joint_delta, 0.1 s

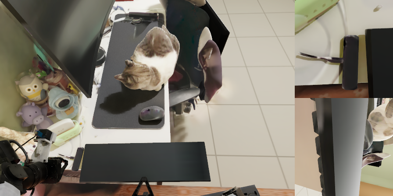R joints 103 127 64 -75 60 52, 91 22 43, 92 -17 -34, 34 -5 94, 93. L joints 30 60 36 -48 21 38, 209 281 93, 42 -17 -89, -22 -97 8, 36. Camera 13 -4 695, 54 -5 -84, -17 -98 -5

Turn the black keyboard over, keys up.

R500500500500500500501 L518506617403455465501
